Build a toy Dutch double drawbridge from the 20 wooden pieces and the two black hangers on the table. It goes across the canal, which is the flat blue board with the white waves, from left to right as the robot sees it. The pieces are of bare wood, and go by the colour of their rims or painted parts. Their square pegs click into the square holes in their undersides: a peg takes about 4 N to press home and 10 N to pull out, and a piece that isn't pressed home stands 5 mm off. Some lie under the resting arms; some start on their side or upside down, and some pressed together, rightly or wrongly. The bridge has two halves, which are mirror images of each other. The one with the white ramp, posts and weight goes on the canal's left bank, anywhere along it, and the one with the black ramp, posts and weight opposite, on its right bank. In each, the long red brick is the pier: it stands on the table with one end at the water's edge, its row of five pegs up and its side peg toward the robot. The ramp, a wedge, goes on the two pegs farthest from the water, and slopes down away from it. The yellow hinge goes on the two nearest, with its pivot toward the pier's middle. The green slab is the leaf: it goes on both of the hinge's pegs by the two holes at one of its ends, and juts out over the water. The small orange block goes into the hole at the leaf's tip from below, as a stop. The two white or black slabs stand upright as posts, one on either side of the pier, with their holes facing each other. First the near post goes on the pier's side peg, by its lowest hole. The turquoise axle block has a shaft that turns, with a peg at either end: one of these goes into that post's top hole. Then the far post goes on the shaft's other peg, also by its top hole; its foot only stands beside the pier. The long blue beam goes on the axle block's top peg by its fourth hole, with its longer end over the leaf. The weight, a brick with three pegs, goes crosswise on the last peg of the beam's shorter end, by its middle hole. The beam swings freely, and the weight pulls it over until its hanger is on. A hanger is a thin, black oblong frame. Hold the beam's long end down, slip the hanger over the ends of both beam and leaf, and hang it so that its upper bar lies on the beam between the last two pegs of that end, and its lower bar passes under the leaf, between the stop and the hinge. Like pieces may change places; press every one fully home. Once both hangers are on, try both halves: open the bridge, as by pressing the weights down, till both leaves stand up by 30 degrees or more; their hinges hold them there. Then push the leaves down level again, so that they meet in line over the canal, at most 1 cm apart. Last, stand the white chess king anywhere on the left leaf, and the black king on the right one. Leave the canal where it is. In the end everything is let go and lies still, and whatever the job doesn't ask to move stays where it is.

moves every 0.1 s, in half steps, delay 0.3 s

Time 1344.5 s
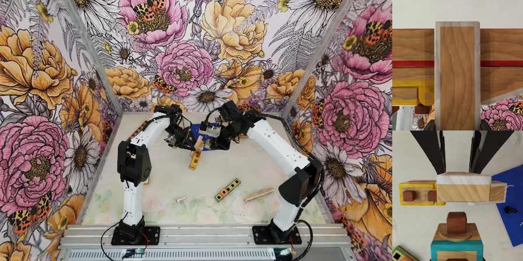C550 R521663361453587514526499597031 L504676367569568477527504596031

L500488497508500500490
L501488496508500500490
L501488496508500500490
L500488494507500501490
L500488494507500501490
L500488494507500501490
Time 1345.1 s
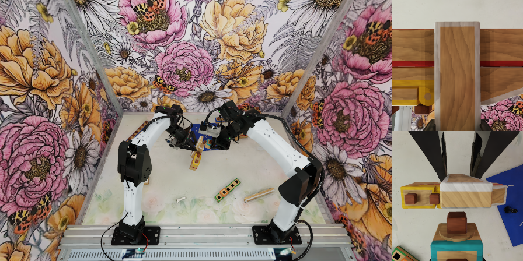C550 R521663361453587514526499597031 L504676367569568478527504596031

L500488494507500501490
L500488494507500501490
L500488494507500501490
L500486494507500501490
L500488497507500501490
L499492499507500501490
hold
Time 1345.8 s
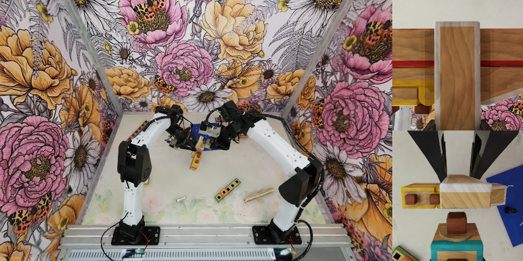C550 R521662361453587514526499597031 L504676366570568478527504596031

L496502501
L497500503
L497500503
hold
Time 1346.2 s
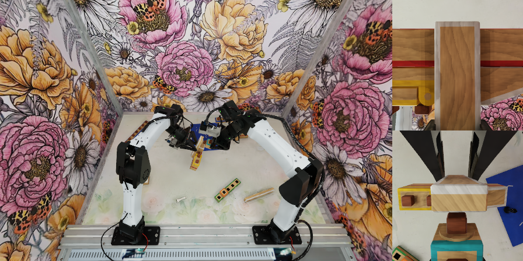C550 R521662361453587514526499597031 L505675366570568479527502596031

hold
hold
hold
hold
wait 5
